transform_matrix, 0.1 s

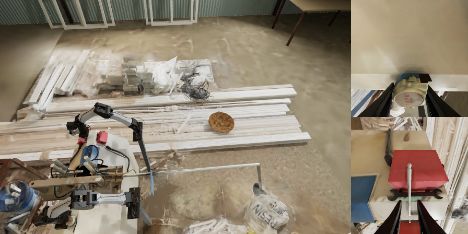R 463 -281 20, 13 -1 -99, -1 -100 1, 31. L 438 394 14, -2 2 -100, -2 -100 -2, 59. Camera -273 641 1414, -5 -61 -79, -100 9 0
right matrix: 0.991 -0.005 0.131 0.463 -0.004 -1.000 -0.011 -0.281 0.132 0.010 -0.991 0.020; gripper: 0.031
left matrix: 1.000 -0.016 -0.023 0.438 -0.015 -1.000 0.024 0.394 -0.023 -0.023 -0.999 0.014; gripper: 0.059

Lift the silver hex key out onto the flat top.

right matrix: 0.988 -0.009 0.152 0.469 -0.008 -1.000 -0.009 -0.281 0.152 0.008 -0.988 0.013
left matrix: 1.000 -0.016 -0.025 0.437 -0.015 -1.000 0.023 0.394 -0.026 -0.023 -0.999 0.000; gripper: 0.053
